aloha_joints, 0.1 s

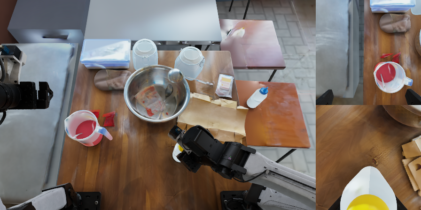R joints 56 69 41 -35 2 6, 161 -79 105, 28 36 -89, 76 -65 -3, 54. L joints 13 76 98 -84 6 12, 271 356 325, 48 0 -88, 0 -100 0, 95. Camera -2 24 861, 41 -2 -91, -1 -100 1
[0.234, 1.323, 1.709, -1.468, 0.113, 0.204, 1.00, 0.975, 1.202, 0.721, -0.616, 0.028, 0.112, 0.57]

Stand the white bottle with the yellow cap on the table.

[0.234, 1.323, 1.709, -1.468, 0.113, 0.204, 1.00, 0.979, 1.229, 0.701, -0.578, 0.063, 0.118, 0.14]
